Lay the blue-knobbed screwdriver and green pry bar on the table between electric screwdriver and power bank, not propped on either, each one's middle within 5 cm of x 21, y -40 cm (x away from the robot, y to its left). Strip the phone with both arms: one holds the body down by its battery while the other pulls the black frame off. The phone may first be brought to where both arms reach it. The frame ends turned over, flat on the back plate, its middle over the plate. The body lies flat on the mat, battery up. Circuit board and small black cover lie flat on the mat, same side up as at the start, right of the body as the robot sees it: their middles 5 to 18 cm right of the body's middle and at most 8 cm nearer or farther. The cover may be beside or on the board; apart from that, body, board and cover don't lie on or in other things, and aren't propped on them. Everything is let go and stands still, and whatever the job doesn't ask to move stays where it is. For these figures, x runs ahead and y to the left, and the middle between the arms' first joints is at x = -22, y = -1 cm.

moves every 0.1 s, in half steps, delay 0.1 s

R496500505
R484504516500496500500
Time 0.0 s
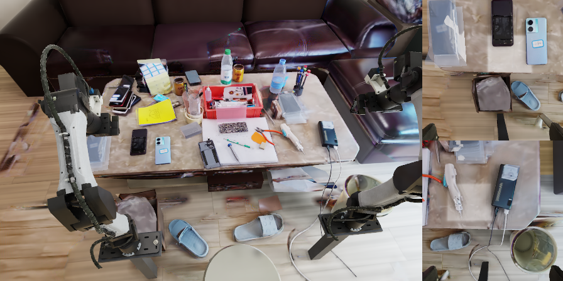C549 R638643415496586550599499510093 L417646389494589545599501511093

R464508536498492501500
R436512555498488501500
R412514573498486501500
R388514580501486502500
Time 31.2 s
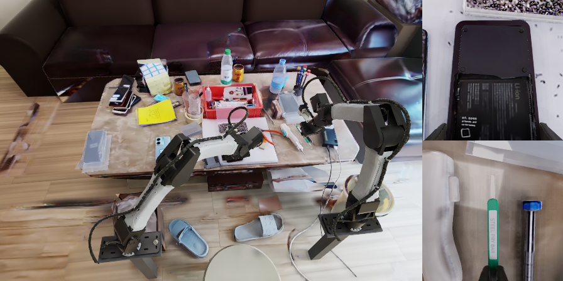C549 R613714450489593535596501529008 L528712421492579560598496519074

R507538503496504498493 L476520497503496515490
R507542500496504498493 L477520499503496515490
R507540500496504498493 L477520499503496515490
R507534500496504498493 L476514497503496515490
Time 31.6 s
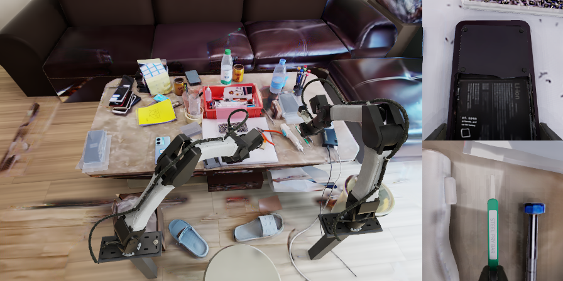C549 R613717450488593536596501529008 L528715422491579561598496519074

R507526503496504498493 L477512495502496516490
R507524503496504498493 L475512493500496514490
R507524500496504498493 L475512493500498514490
R507524500494504499493 L475512493500498514490
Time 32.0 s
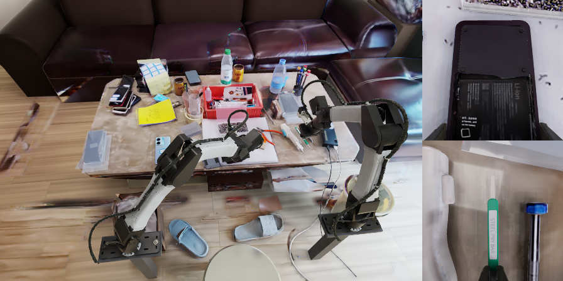C549 R613718450489593536596500529008 L528715422491578562598496519074

R506520498494504499493 L478510493500498514490
R506510498496504498514 L483508493498498511490
R503502500499502498513 L487506492497500510490
R501498502500502500511 L491504494496500505490
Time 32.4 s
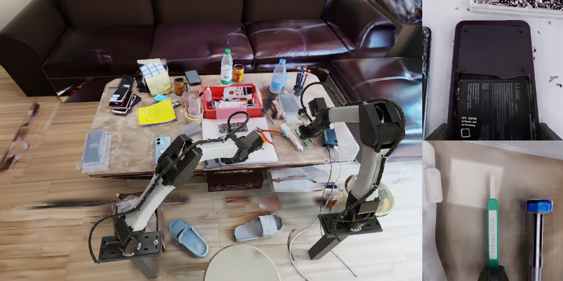C549 R614721450490593534596500528014 L526716422487577563598500520074

L495504496
L498504497
L498502497
L498502497
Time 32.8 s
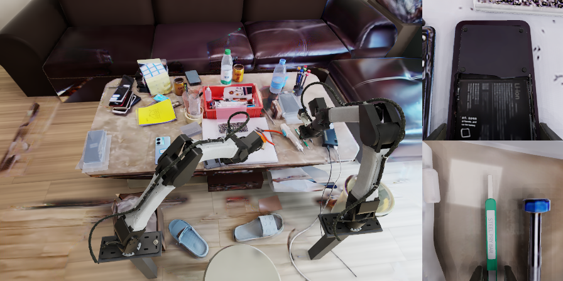C549 R614721450490593534596500527019 L525716422486577562598501520074

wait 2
R498476501
R498452501
R498422501
R499398498
R475402489496496505500
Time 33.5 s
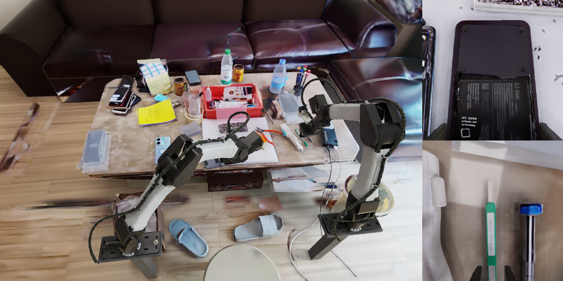C549 R614714451490594533596501527019 L525716422486577562598501520074

R450420479491492511500
R428456465482488516500
R407482453475484520500
R397494453473484524500
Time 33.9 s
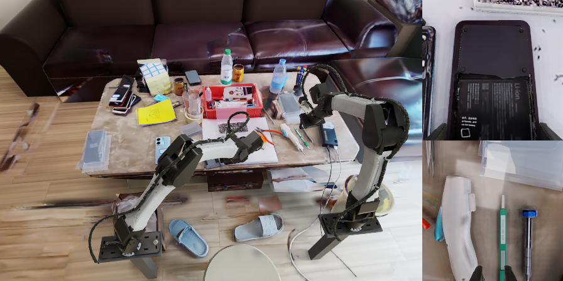C549 R607704451485594531595506530019 L525716422486577562598501520074

R397506456471486525500
R400510456470486524480
R400506456471486525480
R399500459473486524494
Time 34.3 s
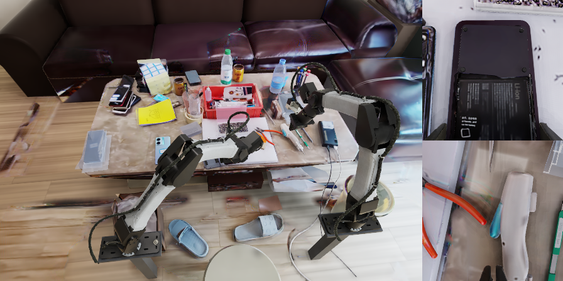C549 R594704447475595520592518535003 L525716422486577562598501520074

R398498457471486525500
R398500457471486525500
R398502457471484525500
R401500455471484525500
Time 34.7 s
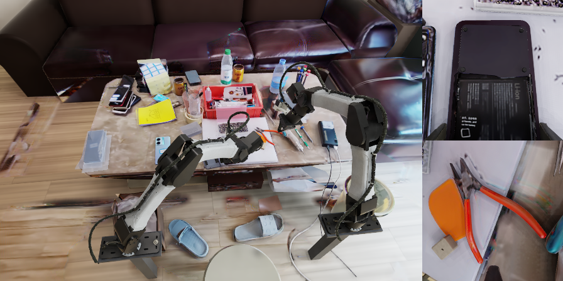C549 R578705444462592506586532538000 L525716422486577562598501520074

R400498456471484525500
R400496453470486527500
R399496454470486527500
R399496452470484527500
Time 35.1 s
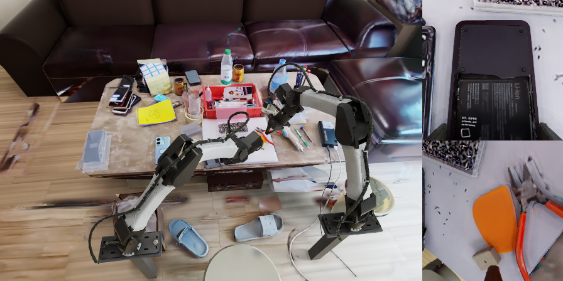C549 R563705441453588494580546540000 L525716422486577562598501520074

R400496453470484527500
R402496452470484527500
R404494451470484527500
R404496448469484525500
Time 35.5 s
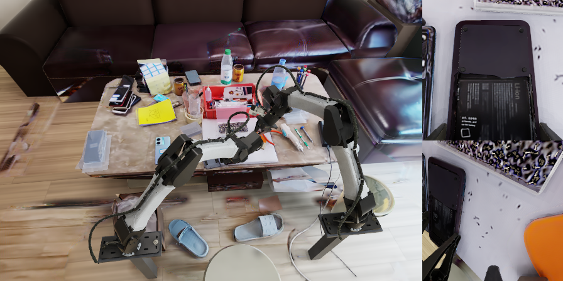C549 R548706438444581482571558540000 L525716422486577562598501520074

R404498448467484526500
R410508446474488519500
R418518443479492512500
R425526443486496508500
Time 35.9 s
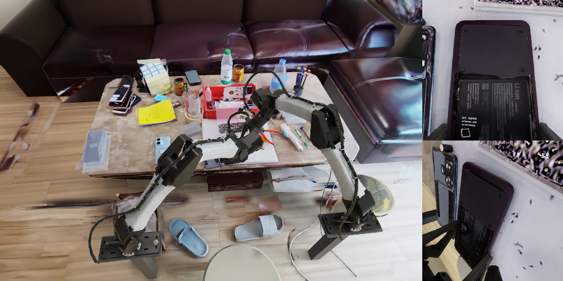C549 R535708433439574471564567537000 L525716422486577562598501520074

R429530452490496507500
R447528464493498507500
R465538476492498506500
R477540482493500505500
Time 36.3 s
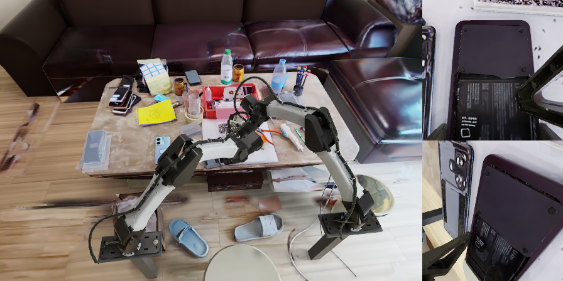C549 R527711428438573469563569537000 L525716422486577562598501520074

R482532486493498505500
R491532484493498505500
R494530485495496503500
R500528486495496503500
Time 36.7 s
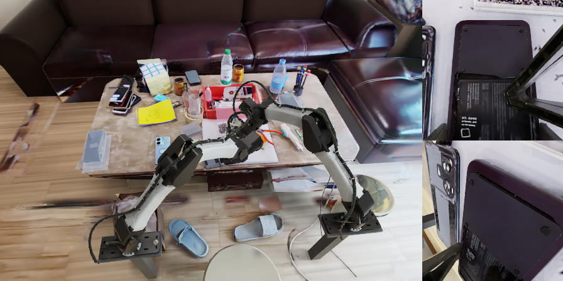C549 R526715428437571470562570535000 L525716421486577562598501520074

R505532487496496501500
R508538487494496499500
R512542489496496498500
R513548488497496495500
